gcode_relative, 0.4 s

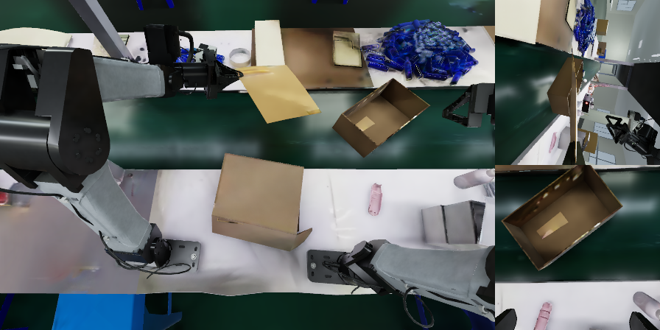R 295 -406 230, 45 1 -89, 1 -100 0, 92. L 447 63 156, 32 -92 -25, 17 -20 96, 0. Camera 31 5 557, 37 4 -93, 7 -100 -2

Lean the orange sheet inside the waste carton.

T1 G91 G1 X0.3 Y0.0 Z0.2 A0.1 B0.0 C0.1 S92.2
T2 G91 G1 X0.6 Y-12.7 Z1.2 A0.1 B-1.6 C0.2 S0.0
